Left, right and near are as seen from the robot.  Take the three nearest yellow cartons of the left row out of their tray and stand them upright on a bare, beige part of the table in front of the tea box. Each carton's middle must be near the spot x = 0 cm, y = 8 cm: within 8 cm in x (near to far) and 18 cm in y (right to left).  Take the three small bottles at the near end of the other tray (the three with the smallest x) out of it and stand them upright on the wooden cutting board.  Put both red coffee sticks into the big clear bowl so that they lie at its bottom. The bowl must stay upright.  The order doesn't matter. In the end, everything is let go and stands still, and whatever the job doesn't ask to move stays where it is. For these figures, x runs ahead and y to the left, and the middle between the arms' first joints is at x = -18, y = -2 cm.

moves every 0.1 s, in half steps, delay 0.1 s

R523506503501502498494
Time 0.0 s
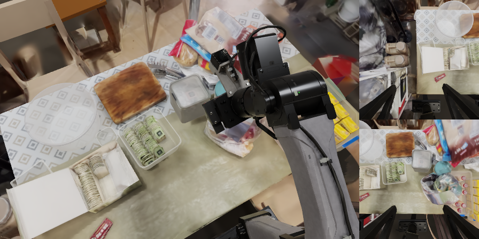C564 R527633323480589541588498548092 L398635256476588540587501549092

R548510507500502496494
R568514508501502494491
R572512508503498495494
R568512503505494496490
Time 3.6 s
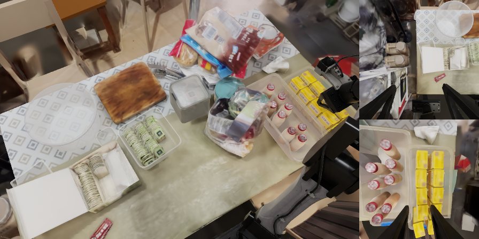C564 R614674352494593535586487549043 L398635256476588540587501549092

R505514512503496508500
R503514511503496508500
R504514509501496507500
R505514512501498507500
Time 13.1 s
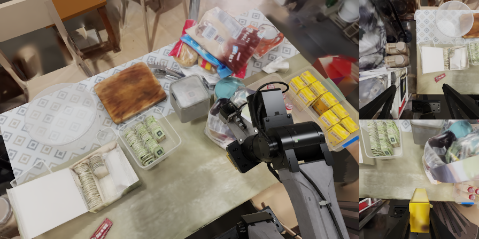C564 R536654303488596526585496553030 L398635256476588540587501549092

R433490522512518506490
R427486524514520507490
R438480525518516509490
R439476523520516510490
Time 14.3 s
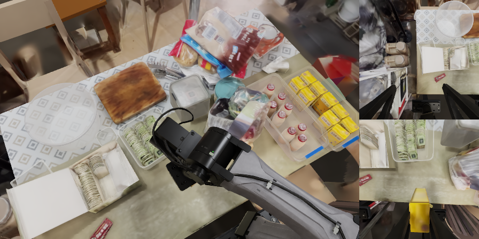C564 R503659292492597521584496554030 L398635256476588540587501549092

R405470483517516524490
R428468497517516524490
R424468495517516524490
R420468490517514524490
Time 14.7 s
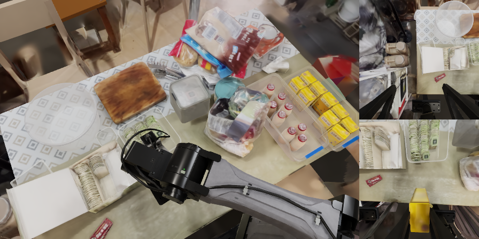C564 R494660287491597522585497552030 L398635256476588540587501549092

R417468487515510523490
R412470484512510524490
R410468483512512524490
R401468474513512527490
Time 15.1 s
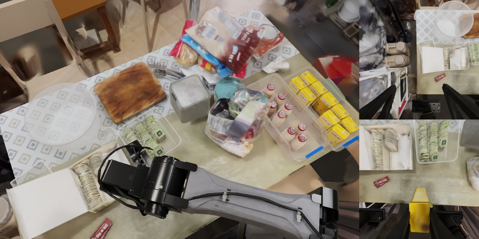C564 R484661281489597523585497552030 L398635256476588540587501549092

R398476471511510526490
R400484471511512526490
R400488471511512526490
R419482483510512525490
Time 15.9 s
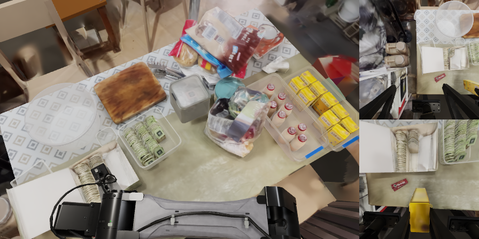C564 R466668269484596525586501551030 L398635256476588540587501549092

R460562504509506518490
R464540509508506520490
R463532510508506520490
R460524509508506520490
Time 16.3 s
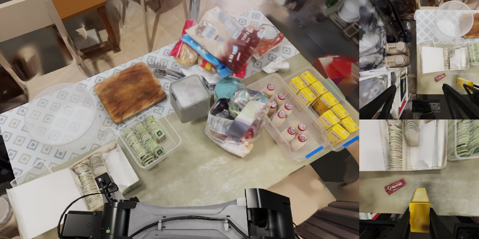C564 R465679269486596525587500550030 L398635256476588540587501549092

R466528510510506516490
R470528510509504513490
R470510510508504515490
R471504508509504513490
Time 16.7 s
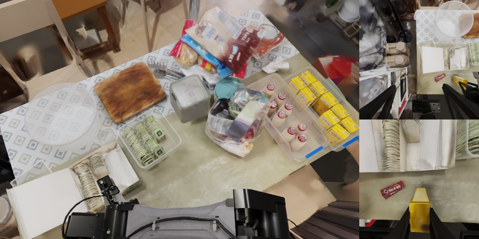C564 R465686269487596525587499550030 L398635256476588540587501549092

R471500508510504512490
R476506508509504509490
R479508510508504506490
R479506510508504506490
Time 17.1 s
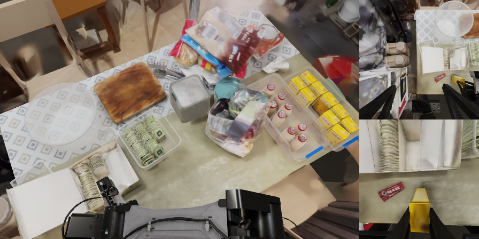C564 R464689269488596525587498550030 L398635256476588540587501549092

R482506509508504506490
R482504509508504506490
R479498510509504509490
R479496510509504509490
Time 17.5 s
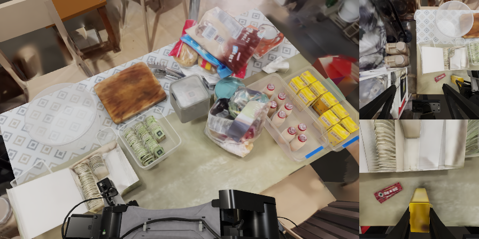C564 R464690269490596525587496550030 L398635256476588540587501549092

R479496510509504509490
R480498508509504509490
R479498510509504509490
R479496510508504511490
R482496509506504510490
R485496508505502507490
R492496503
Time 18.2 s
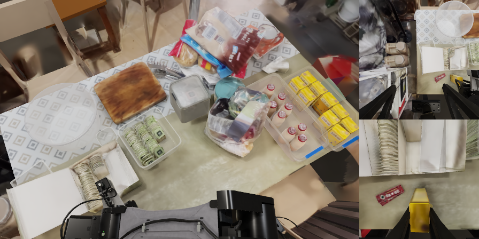C564 R462690269487595528587497549030 L398635256476588540587501549092

R497496501
R500496500
R503496499
R504496497
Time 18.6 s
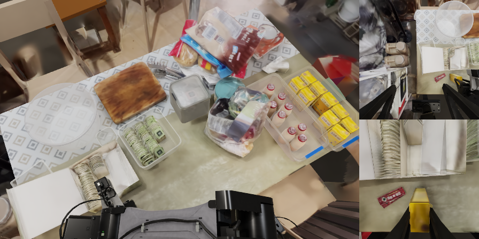C564 R461690270486595529588498548030 L398635256476588540587501549092

R504496497
R503496499
R503496499
R503496499
R503496499
R503496499
R503496499500500500517
R500496500499500502517
R500496500499500502512
hold
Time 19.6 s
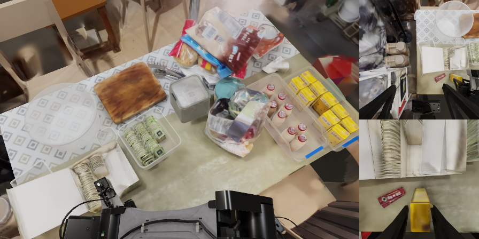C564 R461690270486595529588498548045 L398635256476588540587501549092

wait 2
R500468500
R500438500
R507404504
R513378509
R543396522
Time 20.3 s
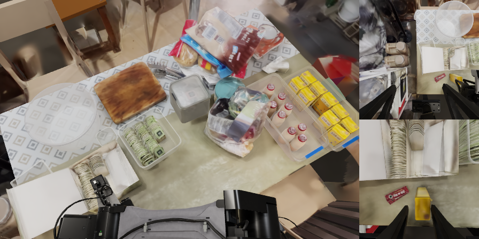C564 R459679270482594529588502548045 L398635256476588540587501549092

R568424535499500493500
R582452542498500486500
R589476545498498486500
R592496545497496485500
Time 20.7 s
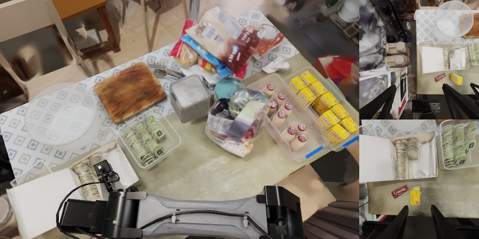C564 R467667276480593531589503546045 L398635256476588540587501549092

R586506537496494487500
R580504536494492490500
R577504535495492493500
R571504532495492493500
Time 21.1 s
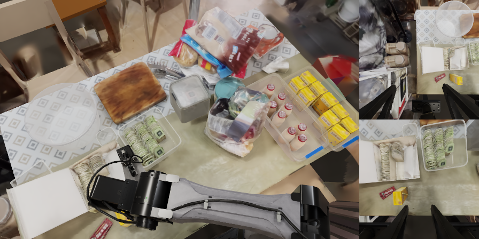C564 R481666284484593532589500545045 L398635256476588540587501549092

R570502534494492495500
R569504535494490495500
R557506525492490494500
R553506523494488495500
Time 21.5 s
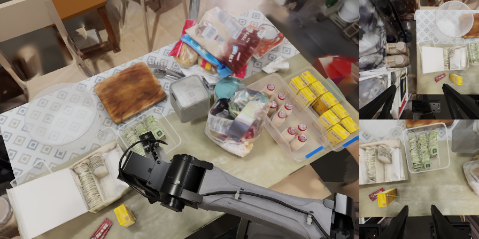C564 R492665292485593533590499544045 L398635256476588540587501549092

R557506525491488495500
R569508528491490495500
R569504528493490496500
R564504519492486498500
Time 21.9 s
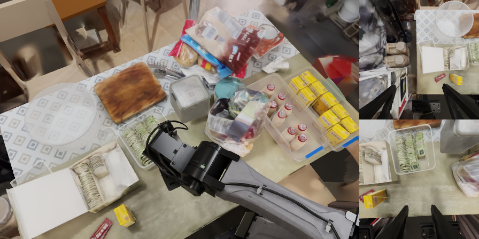C564 R503665299486593533590499543045 L398635256476588540587501549092

R562508516490486497500
R562508511490486497500
R557508507492486498500
R557508502491484500500
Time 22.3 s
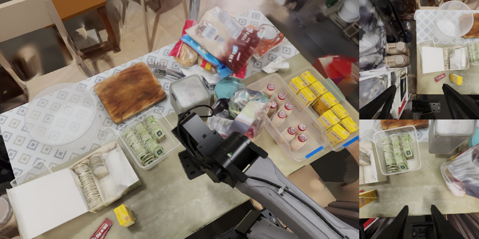C564 R513664303487594533590498543045 L398635256476588540587501549092

R554508500491484500500
R553508498491486500500
R548508493490484502500
R547508491490486502496
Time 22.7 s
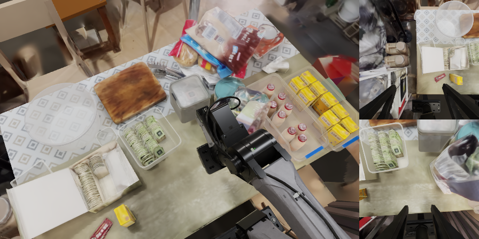C564 R524664306489594533590496543045 L398635256476588540587501549092

R544506489491484504500
R540508487491484504500
R539508484491484504500
R538508483493484505500
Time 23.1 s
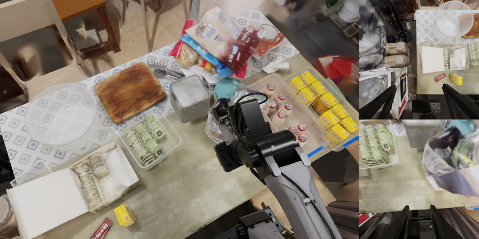C564 R534664307490594532590495542042 L398635256476588540587501549092

R536508482492484507500
R533508483494484508500
R531506487494484508500
R531506489494484508500
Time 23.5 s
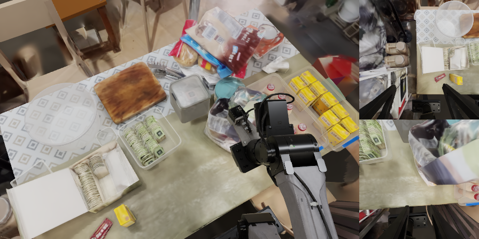C564 R544664306491594531590495542042 L398635256476588540587501549092

R530506490495484509500
R531506496495484509500
R531506500495484509500
R537506507495484509500
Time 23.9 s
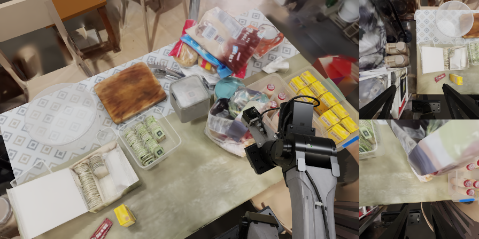C564 R553665306492595531590494543042 L398635256476588540587501549092

R540502514499486511500
R551498524502486510500
R558492532505486507500
R561494543507484508500
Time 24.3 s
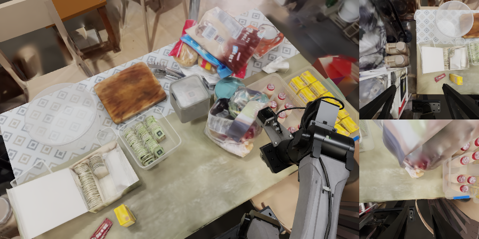C564 R565667307492596528590495543042 L398635256476588540587501549092

R565496549510484507500
R556496549511486505500
R559494557513486505500
R563492566517488502500
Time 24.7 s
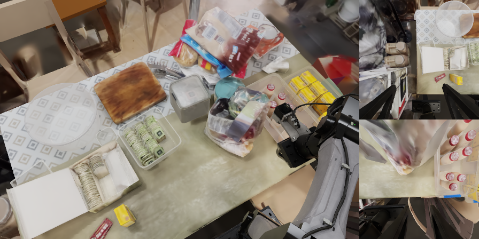C564 R574668310491596526589496545042 L398635256476588540587501549092

R563494566517490502500
R567496568517492502500
R570496569517492502500
R565496567516494504500
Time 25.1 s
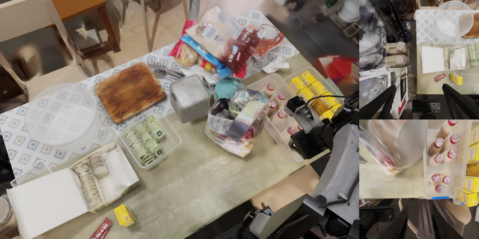C564 R584668316493596528588494546042 L398635256476588540587501549092

R567500566514494503500
R569500567514494503500
R565500562514494503500
R569502562517494502500
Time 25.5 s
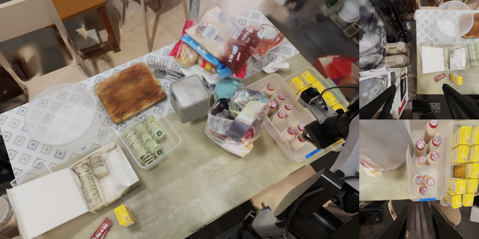C564 R597669324495595530588490547042 L398635256476588540587501549092

R571504563516494504500
R562504559514494503500
R566506560514494503500
R566508560514494503500
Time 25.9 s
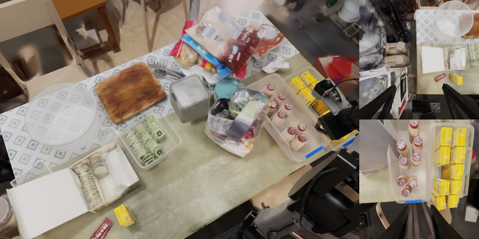C564 R606669330497595532587487547042 L398635256476588540587501549092

R554506552513496505500
R553516550512496508500
R546520546509494509500
R547522544509496509500
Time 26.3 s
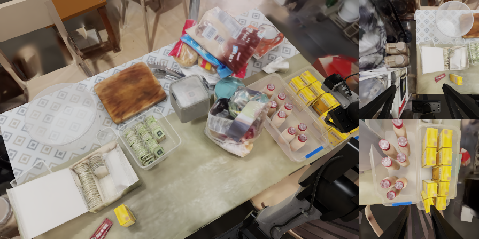C564 R616669336499594534587484547042 L398635256476588540587501549092

R533534532505496512500
R519538525503496515500
R513538522503496515500
R511536522503496515500
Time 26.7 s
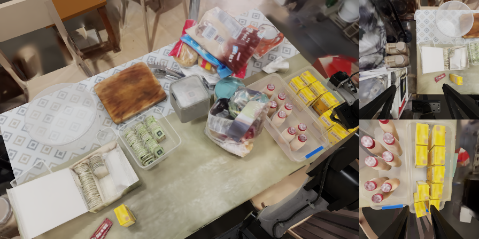C564 R620673339498594533587485547042 L398635256476588540587501549092

R510532521504496513500
R510530521506496514500
R509530518506498514500
R511530519506498514500
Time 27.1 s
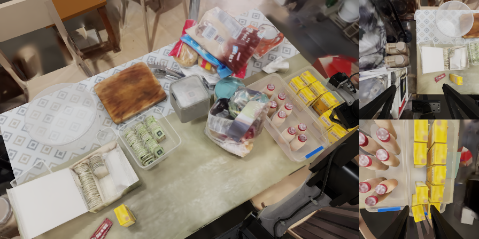C564 R621676340497595532587487548042 L398635256476588540587501549092

R509528518504498513500
R506522519507498513500
R503518517507496513500
R502518514507496513500
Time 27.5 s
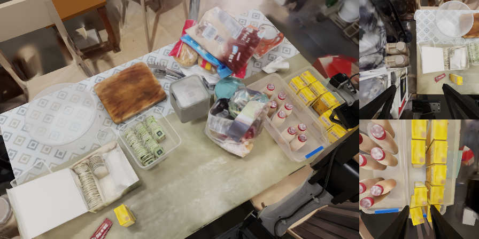C564 R622678341496595531587488547042 L398635256476588540587501549092

R502518514507498513500
R500518513505498512500
R499516511505498512500
R496508507505498507500
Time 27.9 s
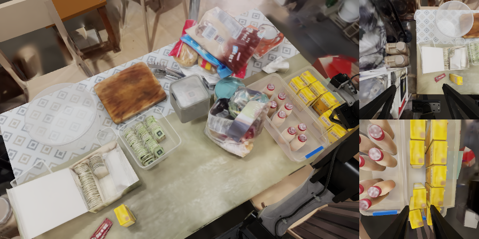C564 R623680342492594533587490548042 L398635256476588540587501549092

R495500504
R496496503
hold
hold
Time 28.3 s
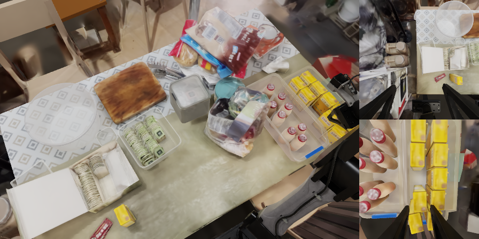C564 R623680342490593535587491548042 L398635256476588540587501549092

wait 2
R501514498496500503500
R499526497493500505500
R499530497493500505500
R499534497492500507500
R499532497493500505500
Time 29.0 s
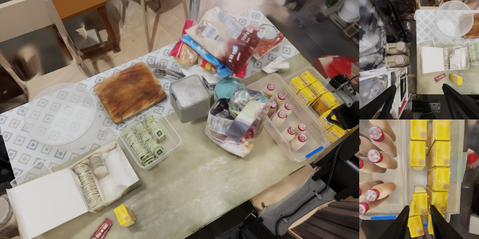C564 R623683342488594533587494548042 L398635256476588540587501549092

R499530497493500505500
R499522497494500504500
R499522497494500504500
R499524497494500504500
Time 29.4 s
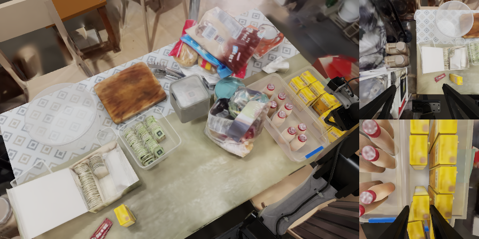C564 R622685342487594531587496548042 L398635256476588540587501549092

R499526497493500505500
R497528496493500505500
R499520497494500504500
R499514497
